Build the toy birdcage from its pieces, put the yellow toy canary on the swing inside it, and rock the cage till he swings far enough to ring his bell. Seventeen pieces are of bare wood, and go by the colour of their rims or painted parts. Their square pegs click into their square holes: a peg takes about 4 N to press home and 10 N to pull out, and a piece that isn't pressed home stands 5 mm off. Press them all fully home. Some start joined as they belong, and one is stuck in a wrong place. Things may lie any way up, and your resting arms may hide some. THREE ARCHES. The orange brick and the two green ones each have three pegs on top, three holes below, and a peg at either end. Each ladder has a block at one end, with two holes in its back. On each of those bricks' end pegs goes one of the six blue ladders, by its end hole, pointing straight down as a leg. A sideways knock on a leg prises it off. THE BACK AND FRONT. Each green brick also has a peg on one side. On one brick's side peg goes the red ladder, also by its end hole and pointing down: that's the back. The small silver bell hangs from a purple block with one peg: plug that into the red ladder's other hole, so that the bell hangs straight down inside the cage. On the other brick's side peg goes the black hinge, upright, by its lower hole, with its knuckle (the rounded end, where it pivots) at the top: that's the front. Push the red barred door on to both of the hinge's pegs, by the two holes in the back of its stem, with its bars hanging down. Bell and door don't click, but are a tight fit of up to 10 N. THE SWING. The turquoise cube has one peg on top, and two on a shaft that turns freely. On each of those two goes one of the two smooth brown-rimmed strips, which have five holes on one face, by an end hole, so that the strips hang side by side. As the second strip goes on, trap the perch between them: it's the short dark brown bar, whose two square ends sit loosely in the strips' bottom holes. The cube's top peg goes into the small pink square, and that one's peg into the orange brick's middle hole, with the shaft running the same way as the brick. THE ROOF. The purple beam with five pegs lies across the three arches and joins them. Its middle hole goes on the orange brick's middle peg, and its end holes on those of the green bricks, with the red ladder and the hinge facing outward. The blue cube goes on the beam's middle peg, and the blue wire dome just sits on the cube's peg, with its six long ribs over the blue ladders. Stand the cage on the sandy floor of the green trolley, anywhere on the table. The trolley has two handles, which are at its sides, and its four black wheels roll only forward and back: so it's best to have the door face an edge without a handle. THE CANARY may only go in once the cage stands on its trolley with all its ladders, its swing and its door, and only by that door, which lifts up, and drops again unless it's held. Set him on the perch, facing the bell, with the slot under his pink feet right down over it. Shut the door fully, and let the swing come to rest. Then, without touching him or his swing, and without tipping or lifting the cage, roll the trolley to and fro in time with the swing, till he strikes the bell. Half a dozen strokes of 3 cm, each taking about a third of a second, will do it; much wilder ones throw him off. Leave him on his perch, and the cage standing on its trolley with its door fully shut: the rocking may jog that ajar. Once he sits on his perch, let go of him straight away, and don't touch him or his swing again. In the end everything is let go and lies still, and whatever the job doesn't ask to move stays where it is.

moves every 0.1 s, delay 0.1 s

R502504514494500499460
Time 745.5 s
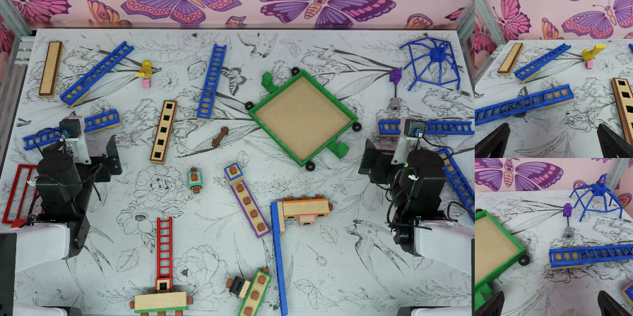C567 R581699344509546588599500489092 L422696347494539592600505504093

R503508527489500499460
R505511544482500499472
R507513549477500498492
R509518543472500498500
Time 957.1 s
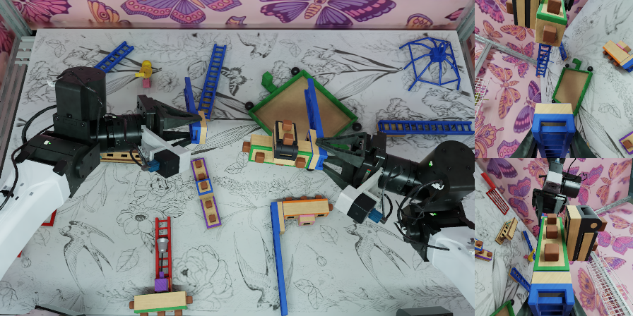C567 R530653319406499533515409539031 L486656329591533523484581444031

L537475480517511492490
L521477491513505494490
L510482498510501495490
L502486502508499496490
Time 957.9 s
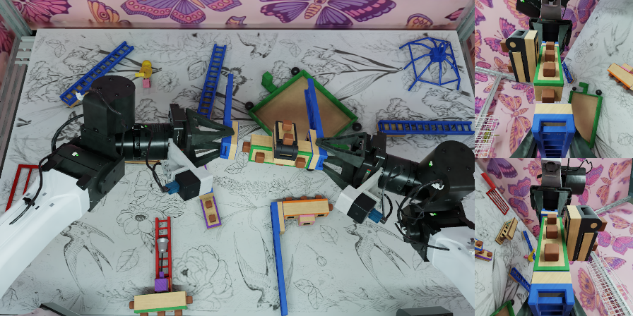C567 R530653319406499533515409539031 L497651323596525513483588456031

L500492499504499498490
L500492498504500499490
L500493498
L500497498
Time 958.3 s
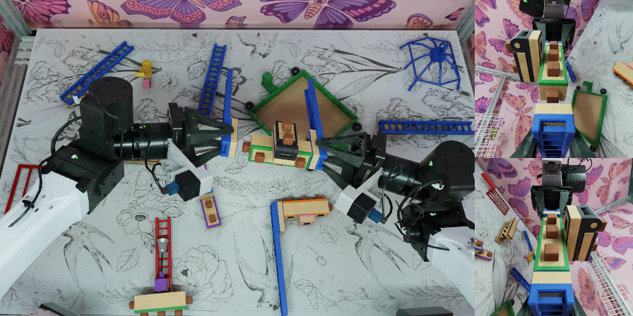C567 R530653319406499533515409539031 L497650323596523515485590459031

hold
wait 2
L503501499
L506501498501501499490
L507501498
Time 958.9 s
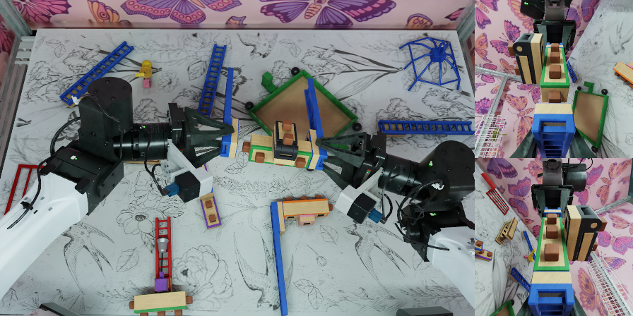C567 R530653319406499533515409539031 L497649322596523514485590460031

L505501500
L502502502
L500503502
L500504502
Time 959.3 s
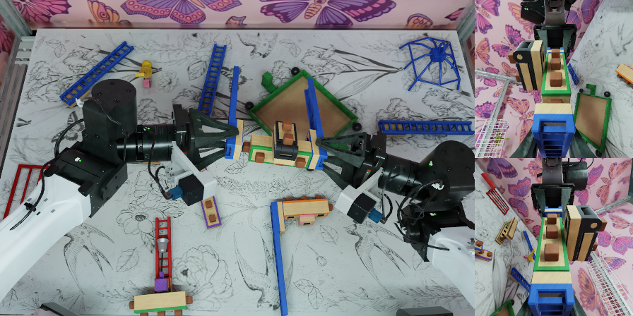C567 R530653319406499533515409539031 L499649322597521514485591462031

L500504502
L500504502
L500503501
L500503501
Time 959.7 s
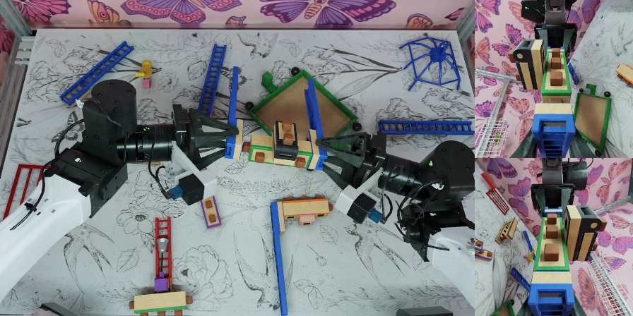C567 R530653319406499533515409539031 L499649322597521514486591461031

L500503501
L500502501
L500502501
L500502501
L500502501
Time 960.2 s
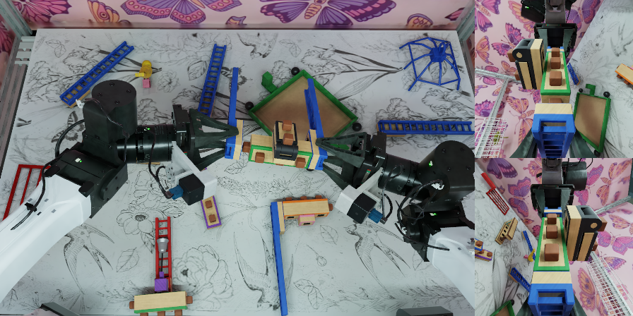C567 R530653319406499533515409539031 L499649322597521514486591461031

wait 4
L501500500
L502501500
hold
hold
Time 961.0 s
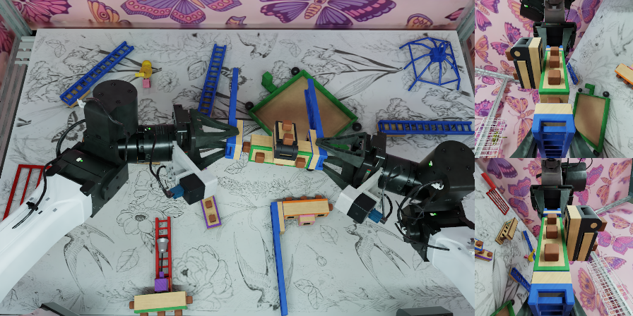C567 R530653319406499533515409539031 L499650322597522514486591460031

hold
hold
hold
hold
hold
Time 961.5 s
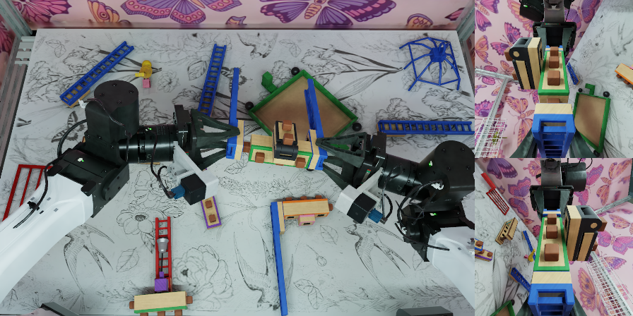C567 R530653319406499533515409539031 L499650322597522514486591460031

hold
L502500500
L503500500
L503500500
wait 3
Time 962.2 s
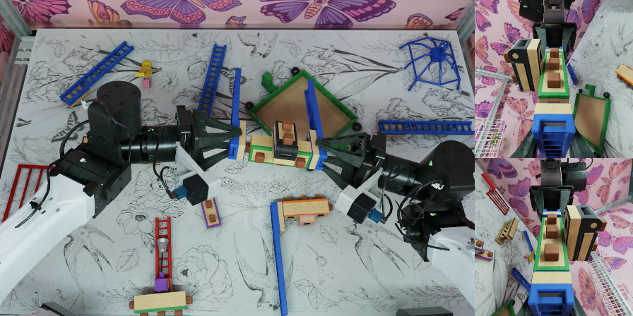C567 R530653319405499533515409540031 L500650322597521514486591461031

hold
R498500500 L502500499
R497499499 L504500498
R494498496501497500490 L507501494499503500490
R492497494502495500490 L509501491499505499490
R490496492502494500490 L510501487498507499490
R489495490503493500490 L512501484498509499490
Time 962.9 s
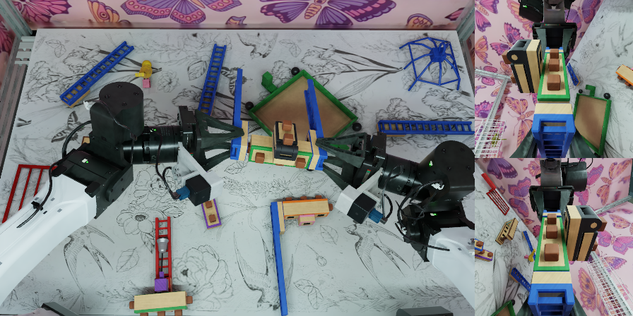C567 R530653319405499533514409540031 L501650322597521514486591461031

R489495491503493500490 L510501485498508499490
R491495492503494500490 L509500486499508499490
R491495492503494500490 L509500486499508499490
R491495492503494500490 L509500486499508499490
R494497496502497500490 L504500492499504499490
R497498499501499500490 L501500497500502500490
R498499501501500500490 L499500500500500500490
R500500503500502500490 L497499502500499500490
R501500505 L496499505501498500490
R502501505499503500490 L494499507501497501490
R502501506499503500490 L494499507501497501490
R501501505 L495499505
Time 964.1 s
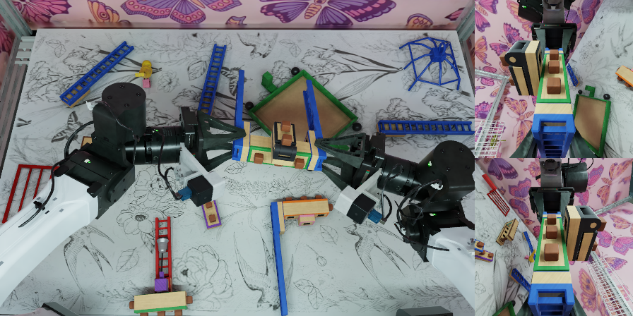C567 R530653319405499532514409540031 L502650321597522514485591460031

R501501504 L496499505
R499500502500501500490 L498499502500499500490
R498499501500500500490 L499499499500500500490
R497499500 L500499499
hold
L498499501
L498499500
L498499501
L498499500
L498499500
hold
L499499499500501500524
L500499499500501500524
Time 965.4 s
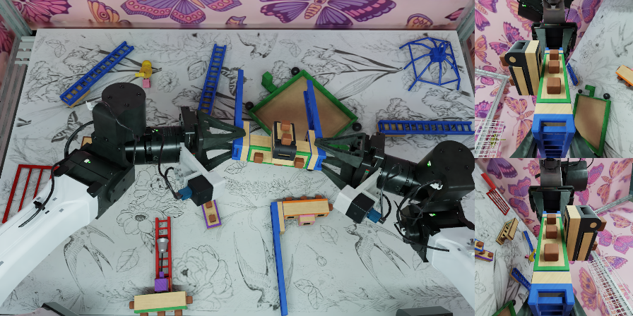C567 R530653319406499533515410540031 L501650322597522514486591460032

L500499499500501500521
hold
hold
hold
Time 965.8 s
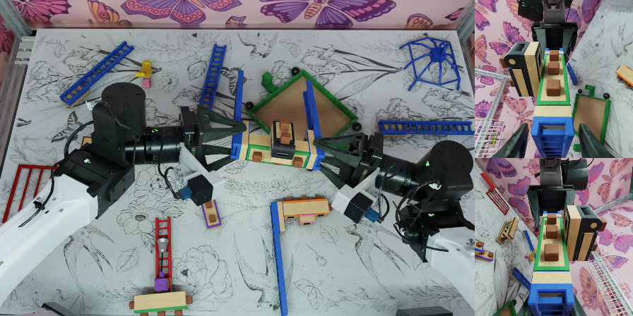C567 R529654319406500534515410541031 L501650322596522514485590460053

hold
L500498499
L500498499
L500498500
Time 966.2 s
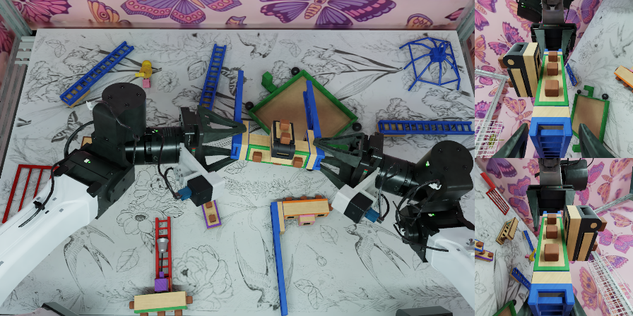C567 R529654319406500534515410541031 L501651321597522514485590459053

L501497500
L500497500
L500498501
L500497501
L500497501
L500498501
hold
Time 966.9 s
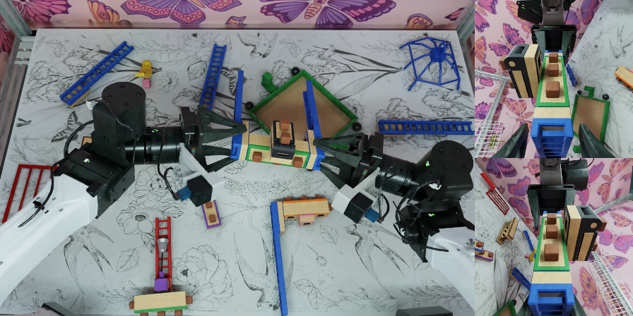C567 R529654319406500534515410541031 L502650321597522513485590460053

hold
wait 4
R501503503501501500490
R502505507501504499490
R504509510501506499490
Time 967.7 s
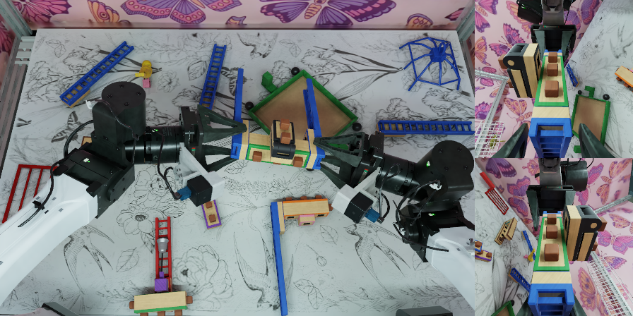C567 R529653319406499533515409539031 L502650321597522513485590460053

R504512513500508498490
R505516516500510498490
R507520518500512497490
R509527524500516496490
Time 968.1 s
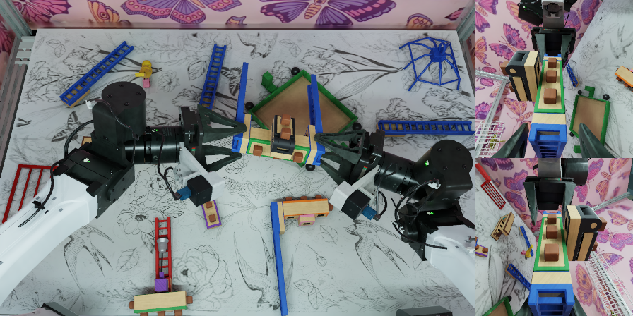C567 R530654322407499538516408537031 L502650321597522513485590460053

R510534528500520494490
R510543531501523491490 L486497498
R509548533503524489490 L471495495
R505547529504521488490 L475500500489492501500
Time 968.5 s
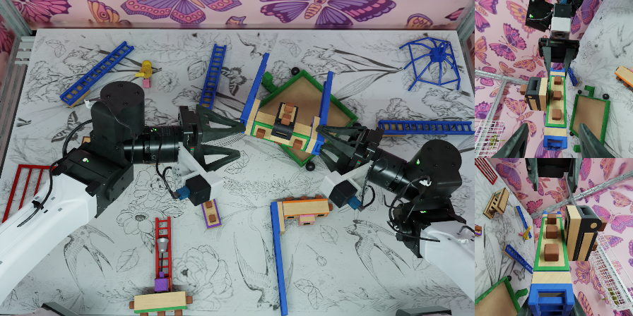C567 R532662330415504553517408534031 L500650322597522514485590460053

R502544526506519488490 L488508501478487502500
R499534519507515489490 L505522505466480501500
R497528514508512490490 L512531511458474501500
R496521510508509491490 L513532516456468499500
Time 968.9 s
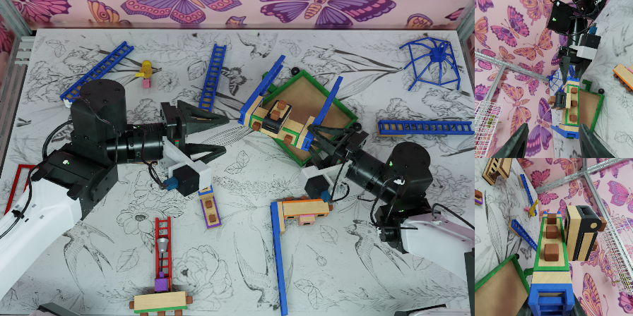C567 R532675338426512566512406531031 L496648323594525522491583445053

R495520507507507492490 L511534519455464498500
R494518504506505493490 L508534521456461495500
R493516502506504493490 L506534522457459493500
R496511500505503495490 L503530521461457490500
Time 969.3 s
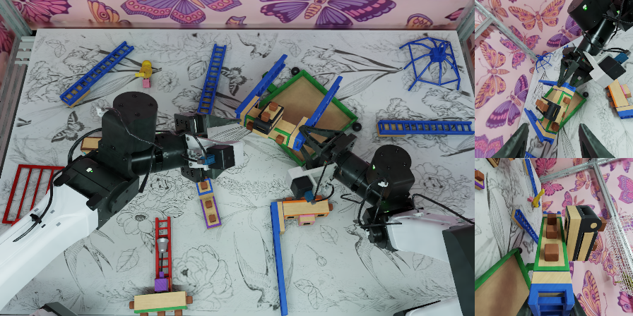C567 R529681341430515570507404527031 L501655326586535536512556418053

R499506499504503497490 L501528520463455488500
R501503499503502498490 L499524518467454485500
R501503498502502498490 L497521517469452483500
R500505497 L495517515473452480500
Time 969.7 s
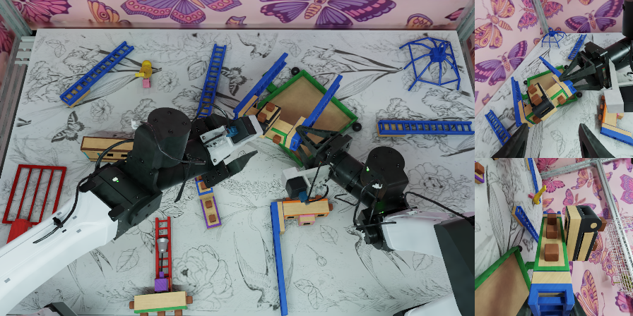C567 R528682341432515572505403524031 L504661329573544553548523415053

R500505496 L494514513476452478500
R500504496 L498514520484461482500
R501504497 L502515528490471486500
R500502499 L502509526496481491500
